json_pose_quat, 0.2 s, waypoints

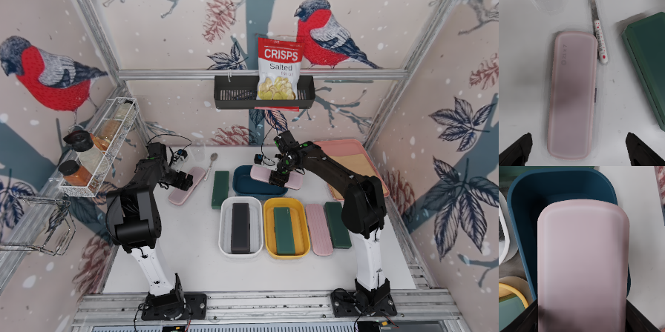R 448 -39 137, 31 31 -90, 93 -29 22, 74. L 447 349 105, 43 -17 -89, -40 -92 -2, 91. Camera -128 74 882, 64 -1 -77, -2 -100 1
{"right": {"position": [0.448, -0.039, 0.137], "rotation": [0.029, -0.772, -0.595, -0.222], "gripper": 0.074}, "left": {"position": [0.447, 0.349, 0.105], "rotation": [0.039, 0.950, -0.198, 0.236], "gripper": 0.091}}

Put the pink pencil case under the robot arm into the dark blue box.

{"right": {"position": [0.453, -0.006, 0.132], "rotation": [0.048, -0.718, -0.664, -0.206], "gripper": 0.034}, "left": {"position": [0.462, 0.355, 0.103], "rotation": [0.061, 0.939, -0.219, 0.257]}}
